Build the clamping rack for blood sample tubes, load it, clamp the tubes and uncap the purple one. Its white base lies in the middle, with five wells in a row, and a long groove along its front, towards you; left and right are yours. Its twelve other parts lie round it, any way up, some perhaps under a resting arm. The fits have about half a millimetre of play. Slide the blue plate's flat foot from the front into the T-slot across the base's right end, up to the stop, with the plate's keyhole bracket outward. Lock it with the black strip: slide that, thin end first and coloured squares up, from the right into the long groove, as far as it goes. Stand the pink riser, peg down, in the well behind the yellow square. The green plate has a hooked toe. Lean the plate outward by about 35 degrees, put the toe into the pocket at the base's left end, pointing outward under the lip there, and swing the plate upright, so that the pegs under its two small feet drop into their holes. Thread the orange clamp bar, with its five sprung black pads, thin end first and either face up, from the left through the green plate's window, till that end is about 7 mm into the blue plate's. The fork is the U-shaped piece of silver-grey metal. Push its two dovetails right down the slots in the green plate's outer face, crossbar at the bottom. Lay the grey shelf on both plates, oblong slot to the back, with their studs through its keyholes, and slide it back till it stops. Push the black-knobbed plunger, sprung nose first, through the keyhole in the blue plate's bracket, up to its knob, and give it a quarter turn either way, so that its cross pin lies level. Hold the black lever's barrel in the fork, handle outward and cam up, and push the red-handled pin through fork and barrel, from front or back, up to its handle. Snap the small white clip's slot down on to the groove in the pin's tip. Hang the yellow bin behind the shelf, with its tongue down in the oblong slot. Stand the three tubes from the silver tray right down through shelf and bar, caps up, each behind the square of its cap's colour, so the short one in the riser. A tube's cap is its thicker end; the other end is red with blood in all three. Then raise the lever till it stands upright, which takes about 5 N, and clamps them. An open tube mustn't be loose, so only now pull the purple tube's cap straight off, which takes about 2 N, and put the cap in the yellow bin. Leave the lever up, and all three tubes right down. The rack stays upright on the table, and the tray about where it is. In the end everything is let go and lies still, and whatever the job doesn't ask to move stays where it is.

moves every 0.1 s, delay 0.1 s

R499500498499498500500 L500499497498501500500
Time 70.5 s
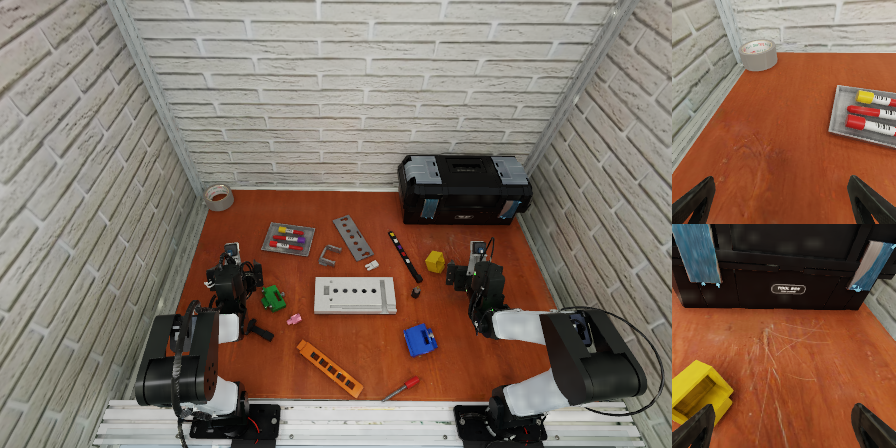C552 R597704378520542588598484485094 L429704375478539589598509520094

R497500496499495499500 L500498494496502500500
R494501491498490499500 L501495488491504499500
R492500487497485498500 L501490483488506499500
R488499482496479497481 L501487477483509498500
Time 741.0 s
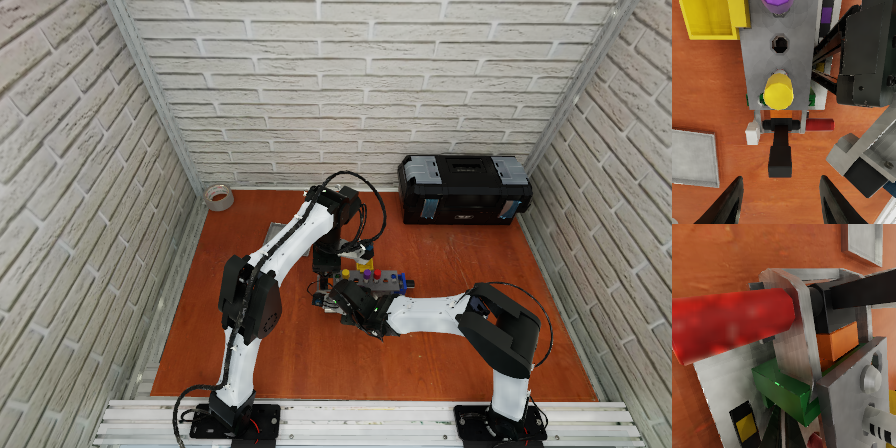C552 R507717357478573565518438576003 L493689363495600500501500400053

R498510488495497499500 L496476501509500497500
R498510489495497499500 L497481502508500498500
R498510489495497499500 L497485503507500499500
R498510489495497499500 L498488504506500499500
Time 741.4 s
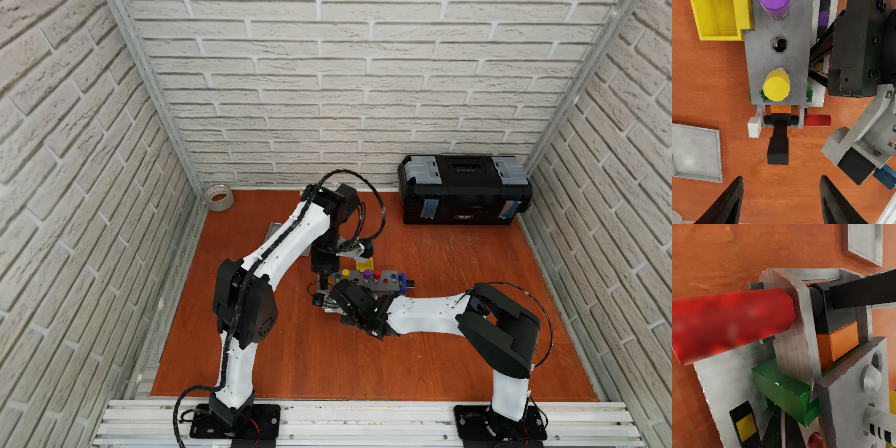C552 R507717357478573565518438576003 L493686362497600503501503400053

R498510489495497499500 L498489504505500500500
R498510488495497499500 L498488504505500500500
R498510488495497499500 L498488504505500500500
R498510489495497499500 L498488504505500499500
R498510489496497499500 L498488504505500500500
R498510489495497499500 L498488504505500500500
R498510488495497499500 L497488504506500500500
R498510488495497499500 L497488504506500500500
R498510488495497499500 L498488504505500500500
R498510489495497499500 L497488504505500500500
R498510489495497499500 L497488504506500499500
R498510488495497499500 L497488504505500500500
R498510488495497499500 L497488504505500500500
R498510489495497499500 L497487504506500500500
R498510489496497499500 L497487504506500500500
R498510488496497499500 L497487504506500500500
R498510488495497499500 L497488504505500500500
R498510489495497499500 L497487504506500500500
R498510489495497499500 L497488504505500500500
R498510488495497499500 L497488504505500500500
R498510488495497499500 L497488504505500500500
R498510488495497499500 L497488504505500500500
R497509489496497500500 L497488504505500500500
R497508490496497500500 L497488504505500500500
R496506492497498500500 L497488504505500500500
R495504494498498501500 L498489504505500500500
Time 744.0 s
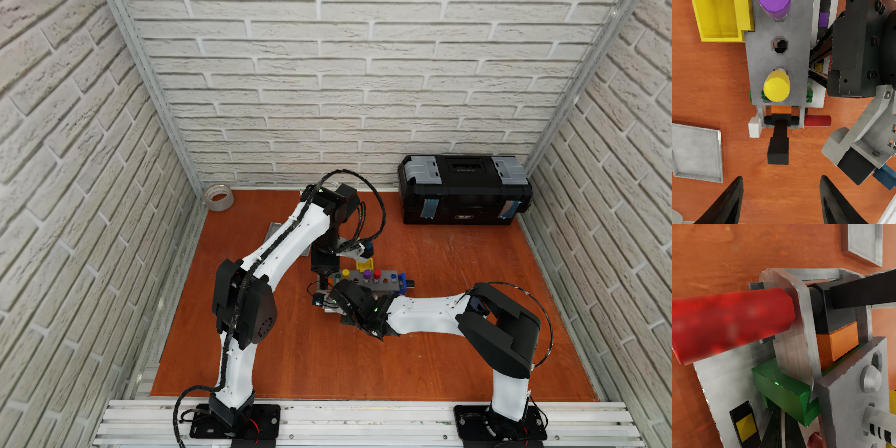C552 R507717357478573565518438576003 L493685362498600504501504400053

R494503495498498501500 L498491504504500500500
R493501497499498502500 L499495503
R491500497499498502500 L500499503
R489499498499498502500 L500500502
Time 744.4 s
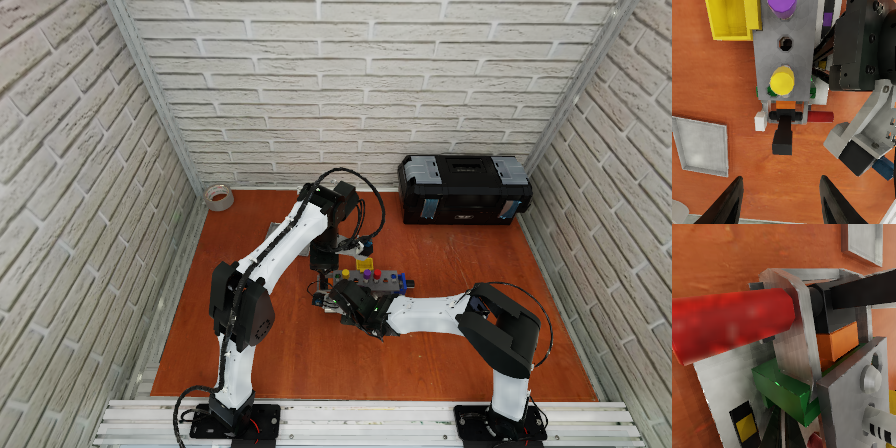C552 R507717357478573565518438576003 L492683362498600507501507400053

R487499498499498502500 L500499502
R484499498500498503500 L500499502
R482499498500498504500 L500499502
R479499497500497505500 L500500502
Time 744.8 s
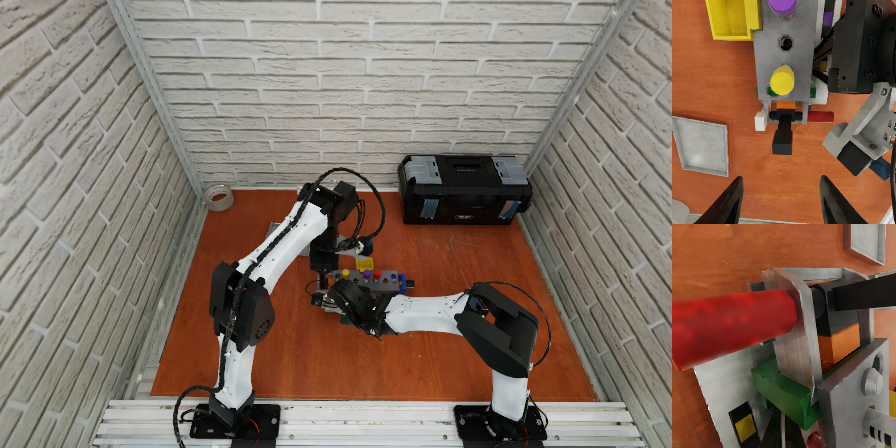C552 R507717357480573565516437576003 L492683362498600507501507400053

R477499497499497505500 L500500502
R475499496499497506500 L500500502
R476499495499497506500 L500499502
R476499494499496507500 L500500502
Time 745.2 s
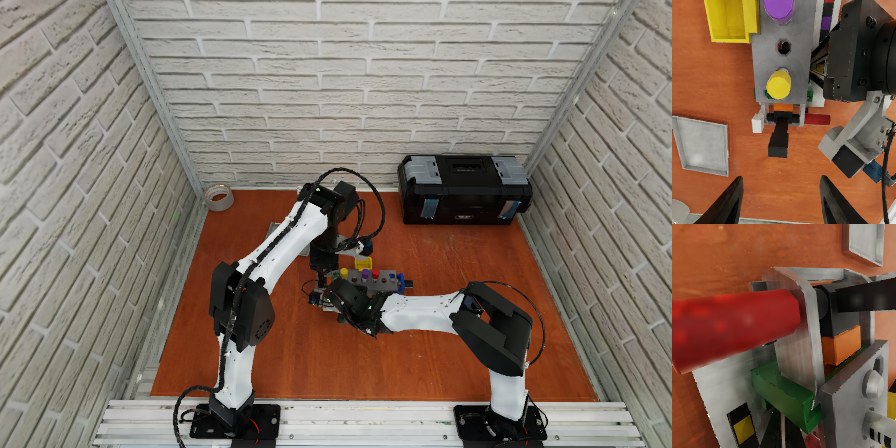C552 R506717358482573566516436575003 L492683363498600507501507400053

R478499493498496507500 L500500502
R479499493498496508500
R479499492498496508500
R479499492498496508500
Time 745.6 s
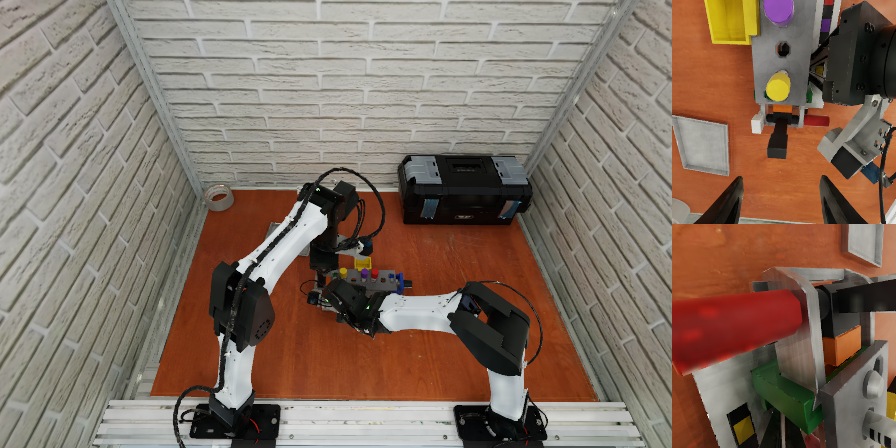C552 R506717358483573566516436575003 L492683363498600507501507400053

R479499492498496508500
R479499493498496508500
R479499493498496508500
R479499492498496508500
R478499492498496508500
R477498492498496508500
R475498492498495508500
R473496492498495508500
R471496492498495508500
R469495491498495508500
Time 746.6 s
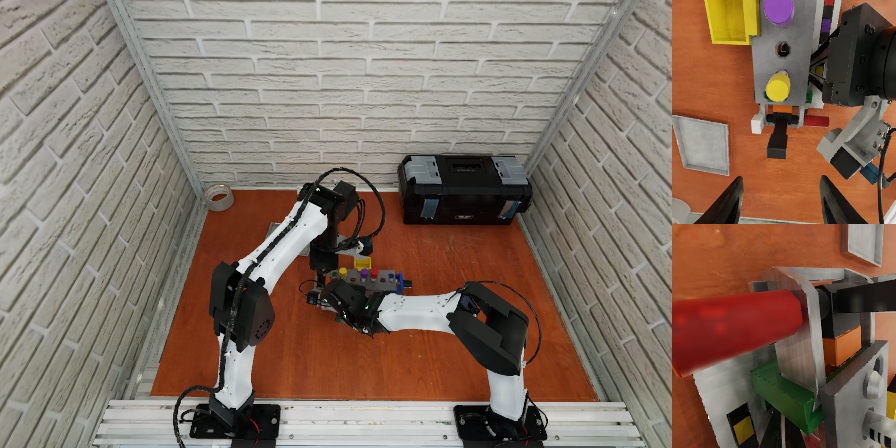C552 R505717358484573567516435575003 L492683363497600507501507400053

R470495491498495509500
R471494490498495509500
R472494490498494509500
R473494490498494509500
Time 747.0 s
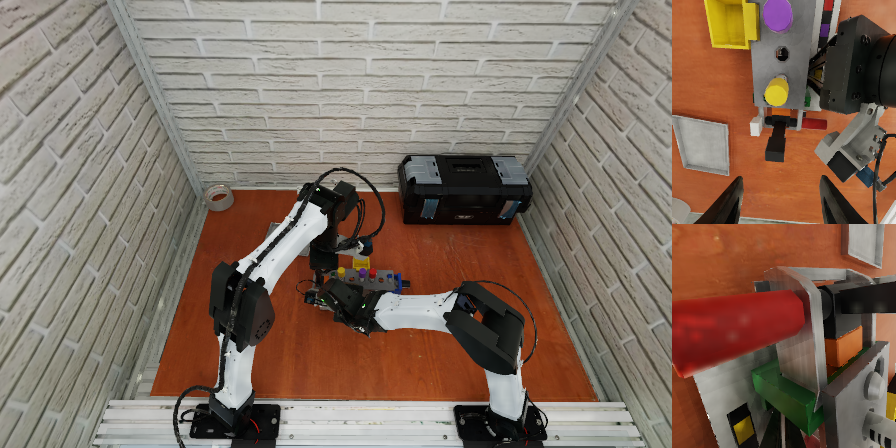C552 R504717359485573567516435575003 L492683363497600507501507400053

R473494490498494510500
R473494490498494510500
R473494490498494510500
R473494490498494510500
R473494490498494510500
R473494490498494510500
R474495490498495509500
R475495491498495509500
R477495492498495508500
R480496493499496507500
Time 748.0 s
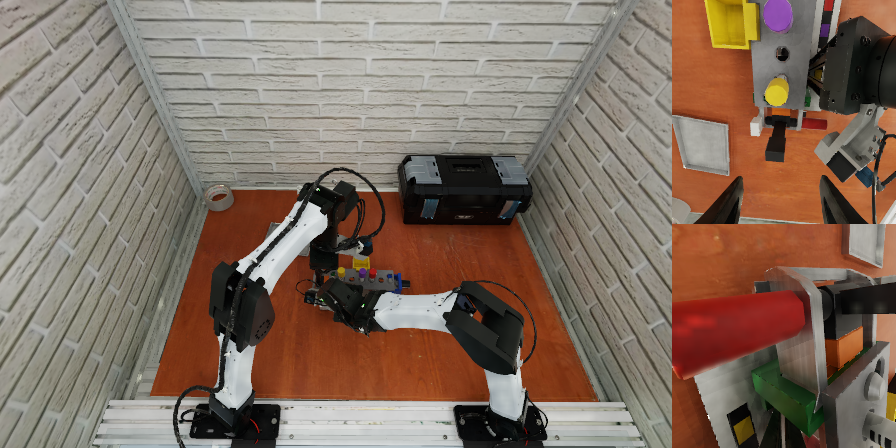C552 R504717359485573566516435575003 L492683363498600507501507400053

R484497494499496506500
R487498496499497505500
R491498497499498504500
R494499498500498502500
R497497496500499502500
R500496495500499501500
R502492491
R504488487
R506483482
R507478479
R512472480500502502500
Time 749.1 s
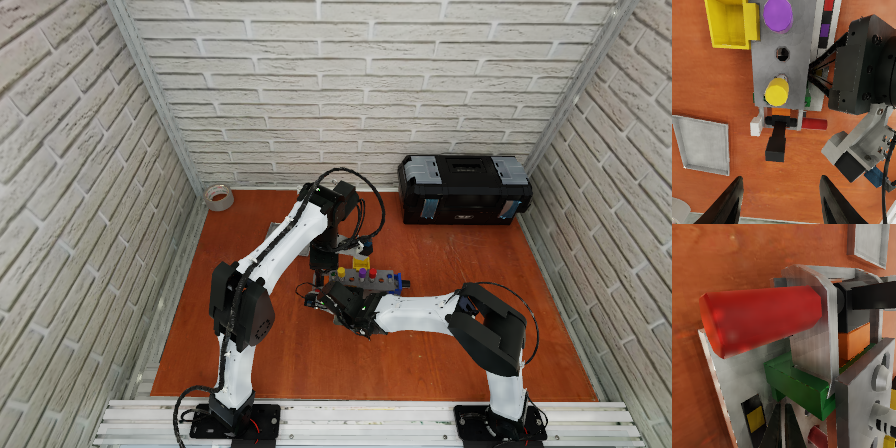C552 R505717355485574565514436576003 L492683363498600507501507400053

R515466485501504503500
R526461489500508506500 L503499500500499499500
R535459491500512507500 L506498500500497497500
R531467494500511507500 L506498500500497497500
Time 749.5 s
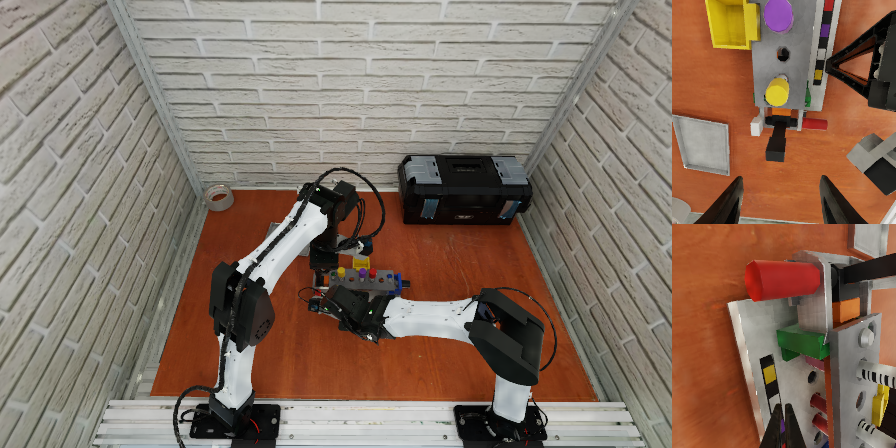C552 R509712350486576563516439577003 L492683363498600508501508400053

R534470497499512507500 L510499499499495496484
R539473499498514508500 L514499499499494494484
R546473499497515508500 L518498499499493493491
R548470499497516510500 L523501498498491491500
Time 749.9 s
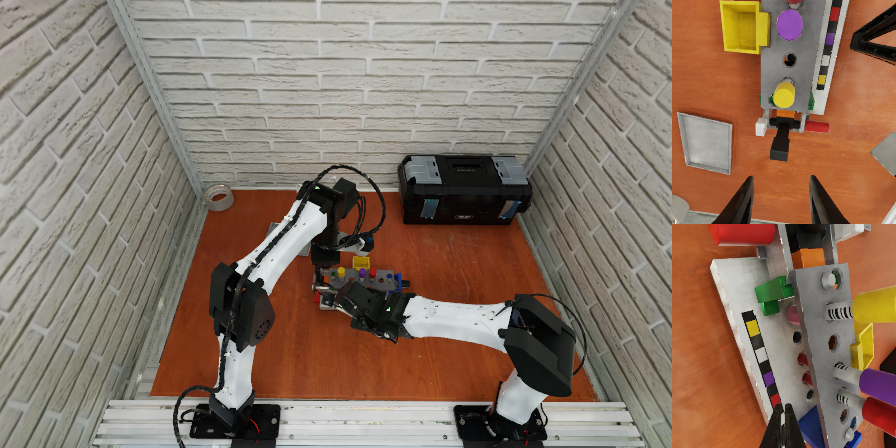C552 R518705348488578562526442577003 L494681364500600509505509401038

R547471498497516510500 L527503498498489489500
R548475497496517510500 L529505499497488488500
R549479496496517509500 L531509500497487487500
R550482495496517509500 L532511500497486487500
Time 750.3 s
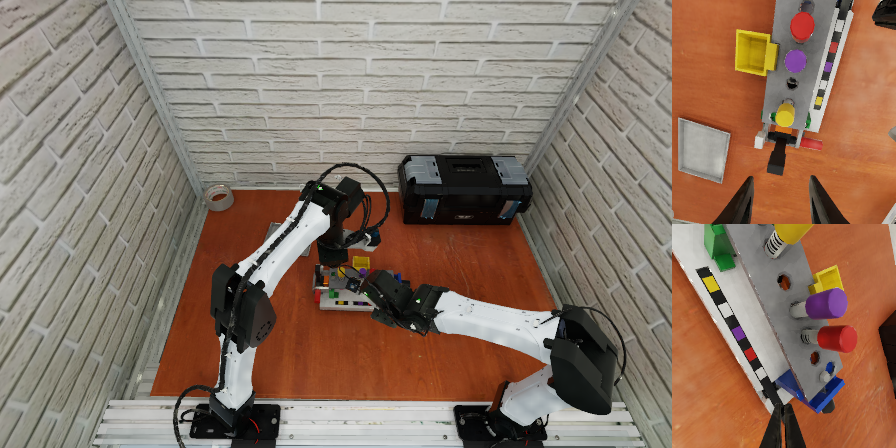C552 R532698348491580560543449575003 L499680363508599511515509402038

R550483494496516509500 L532514501497486487500
R550484494496516509500 L532518500497486488500
R549485494495516509500 L532520500497486487500
R547487493495515509500 L531520500498487487500
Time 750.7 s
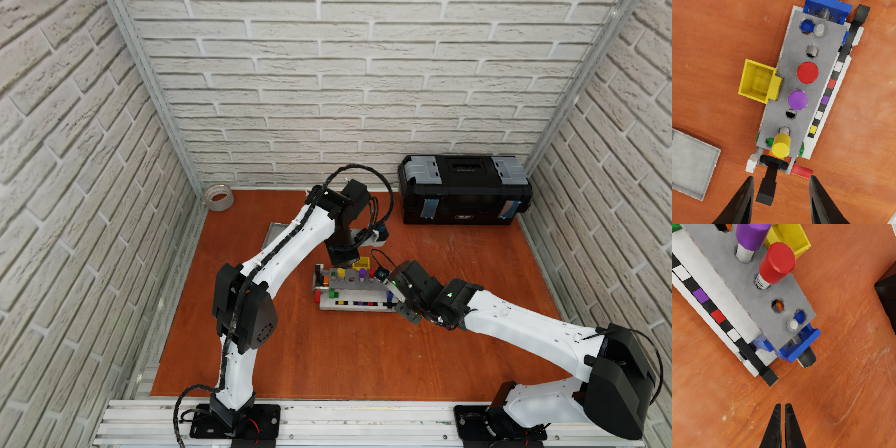C552 R547694348495583556559457569003 L507682364516598512528507404038

R547489492495515509500 L529518501498488487500
R547491491495515509500 L527513502500489488500
R545491491496514509500 L525509503501490488500
R545493491496514509500 L521507501501492490500
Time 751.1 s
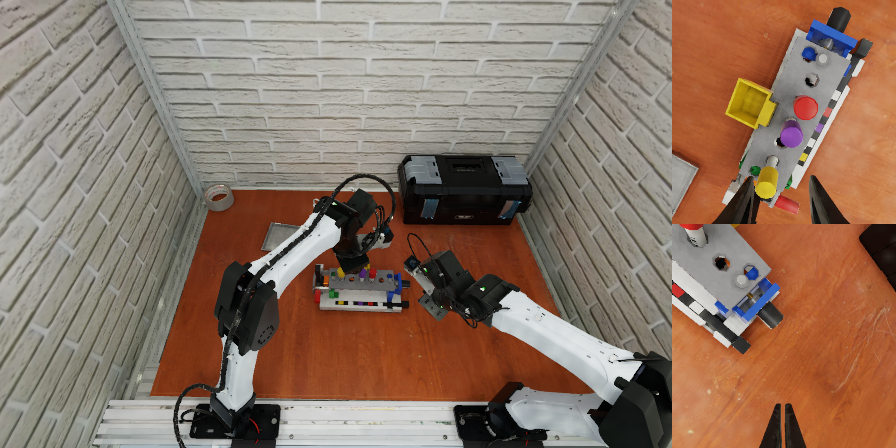C552 R562692348497586551573467560003 L513689364523597513539503408038

R544494491496513509500 L518504500500494491500
R543495491496512508500 L515501500501495492500
R542496491496511508500 L512500499501497493500
R541497490495510508500 L508500497500498495500
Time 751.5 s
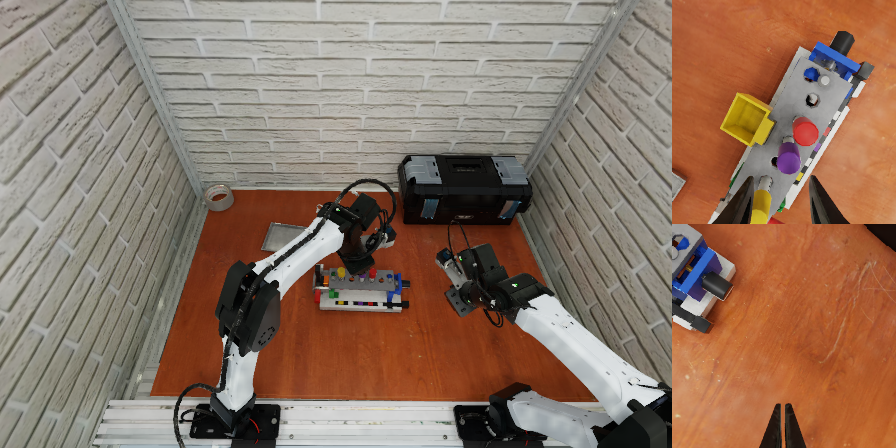C552 R577690347499588547586477546003 L517691365527595515545501411038

R539498490496510508500 L507497497500499495500
R538500490496509508500 L506495497500500496500
R536500492497508507500 L506495497500500496500
R534499493498507507500 L505496496500500496500
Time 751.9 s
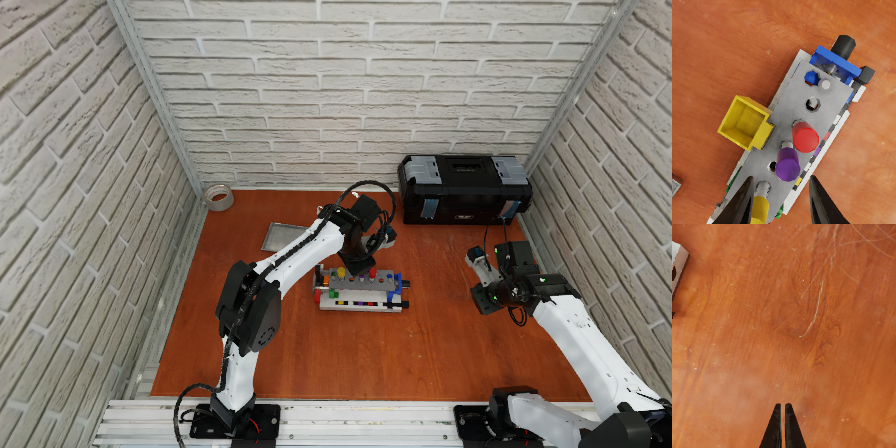C552 R592692345499591540594487532003 L517692365528595515546501411038

R521498495499503505500 L505496496500500496500
R516498497500502504500 L505496497500500497500
R514496499501501503500 L505496496500500497500
R516496500502502503500 L504496496500500497500
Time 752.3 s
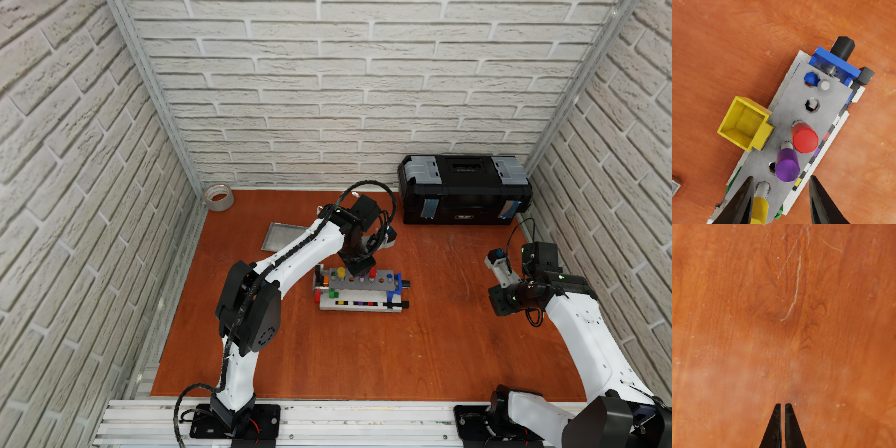C552 R601694344496593536597495524003 L518692365528595515546501411038

R516495500502502502500 L504496496500500497500
R511493501503501501500 L504496496500500497500
R508491502503500501500 L504496496500500497500
R507491502504500500500 L504496496500500497500
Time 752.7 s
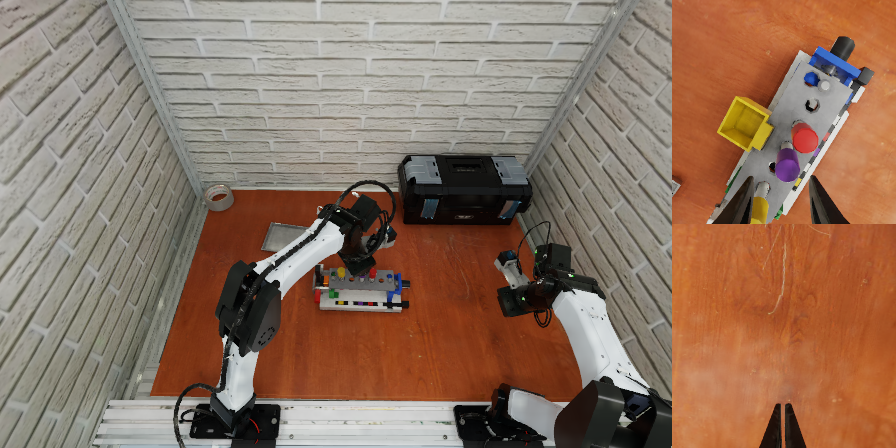C552 R606696343495594534598499519003 L518692365528595515546500411038

R508492502503500500500 L504496497
R509493502503501500500 L503496497
R510493502 L503497499
R507492502503500499500 L501499499
